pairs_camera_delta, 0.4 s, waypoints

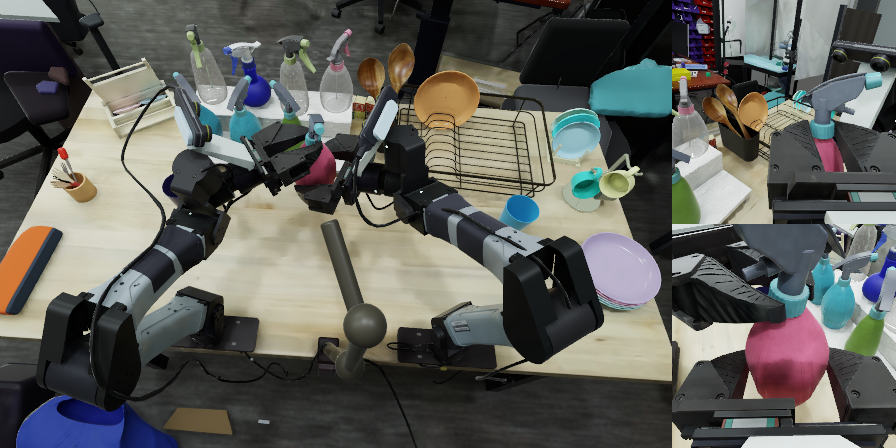R -53 -109 763, -90 -19 39, 37 -80 47, 84. L -45 -152 682, 86 -50 10, 47 71 -53, 28. Camera 849, 1 -49 -87

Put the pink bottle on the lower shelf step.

R: position x=+3 y=-4 z=+1 rotation rx=+0.4 ry=+0.2 rz=+0.9 grip=-41 | L: position x=+5 y=+0 z=+9 rotation rx=+6.6 ry=+3.2 rz=-0.8 grip=-28
